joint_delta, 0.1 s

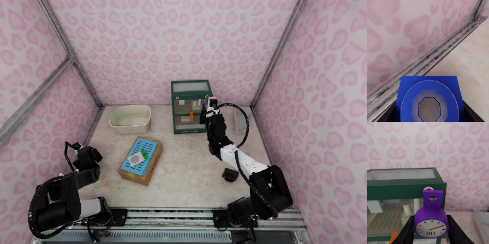R joints 23 81 50 32 20 0, 441 -184 305, 100 5 2, 5 -100 -1, 42. L joints 20 73 16 25 -22 -13, 281 473 69, 60 62 -50, 72 -70 -1, 74. Camera -145 -62 880, 64 0 -77, 1 -100 0

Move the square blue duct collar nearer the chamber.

R503494493490501501458 L500500500500499500459
